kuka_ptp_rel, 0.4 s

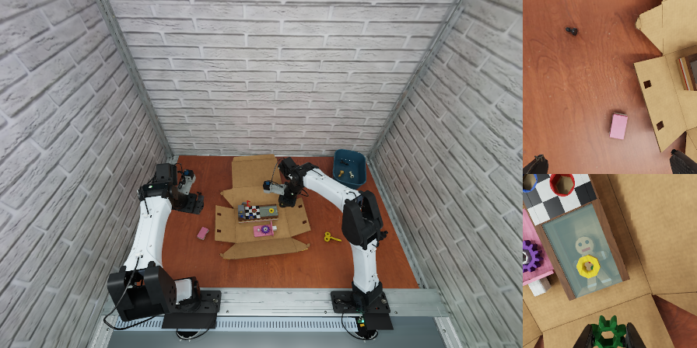R joints 32 120 101 -60 -11 -40, 366 -37 97, 5 26 -96, 96 -28 -3, 25. L joints 10 74 70 -62 8 18, 294 327 203, 41 -7 -91, -17 -99 0, 85. Camera -124 64 901, 63 -1 -78, 0 -100 1

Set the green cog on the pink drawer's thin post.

R: PTP_REL {A1 7.08, A2 -0.14, A3 -2.58, A4 1.73, A5 -0.49, A6 -2.71}
R: GRIP(21.6)
L: GRIP(84.9)
